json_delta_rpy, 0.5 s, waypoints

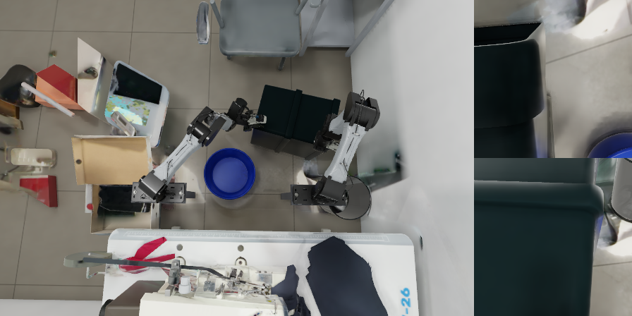R -368 117 452, 3 88 -48, 99 -8 -8, 24. L -259 416 431, 5 9 -99, 95 -32 2, 0. Camera 18 -6 1705, -16 0 -99, -2 100 0

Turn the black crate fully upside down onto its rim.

{"right": {"position": {"x": -11.8, "y": -16.2, "z": -16.0}, "rotation": {"roll": -4.8, "pitch": -0.9, "yaw": 7.7}, "grip": 0.15}, "left": {"position": {"x": 3.8, "y": 14.1, "z": -2.0}, "rotation": {"roll": 1.5, "pitch": 0.1, "yaw": 0.0}}}
